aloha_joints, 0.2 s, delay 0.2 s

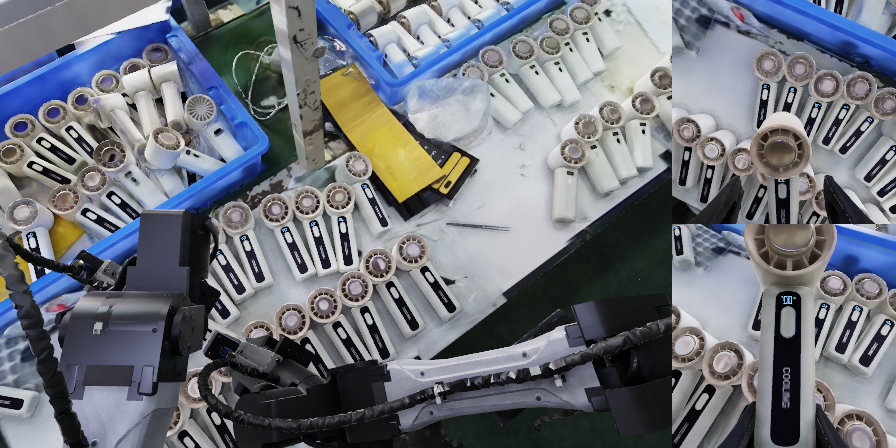R joints 65 100 64 -10 29 26, 262 86 122, 70 34 -63, 45 -89 1, 39. L joints -35 104 105 -79 -23 -59, 346 128 213, 38 20 -90, 45 -89 -1, 60. Camera 150 1 761, 30 -20 -93, -56 -83 -1
[-0.611, 1.816, 1.835, -1.374, -0.397, -1.036, 0.64, 1.142, 1.746, 1.116, -0.181, 0.513, 0.460, 0.42]

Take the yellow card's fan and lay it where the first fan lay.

[-0.586, 1.807, 1.735, -1.279, -0.385, -1.001, 0.82, 1.142, 1.746, 1.116, -0.181, 0.513, 0.460, 0.26]
